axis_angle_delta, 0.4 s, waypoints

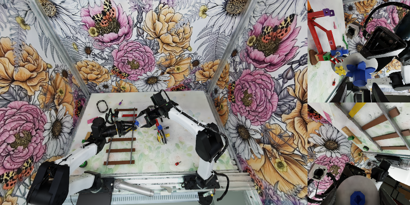R 298 52 217, -11 83 -55, -71 -46 -54, 59. L 272 94 221, 30 -95 -11, -12 -15 98, 35. Camera -98 -26 885, 63 -1 -77, -3 -100 0

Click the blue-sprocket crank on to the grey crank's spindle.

right position: 0.1 0.0 0.1; rotation: 0.08 -0.79 -0.61 0.3; gripper: 1.8
left position: 0.9 -1.1 0.3; rotation: -0.52 -0.64 0.57 1.3; gripper: 3.4
